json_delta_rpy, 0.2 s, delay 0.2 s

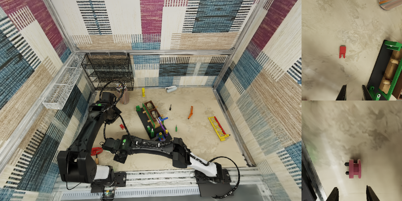R 119 237 75, 9 27 -96, 95 -30 1, 38. L 323 274 188, 39 -4 -92, 64 -70 30, 20. Camera -111 61 889, 62 -2 -78, -3 -100 0

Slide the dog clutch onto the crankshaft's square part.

{"right": {"position": {"x": 0.3, "y": 1.2, "z": -5.9}, "grip": 0.41}}
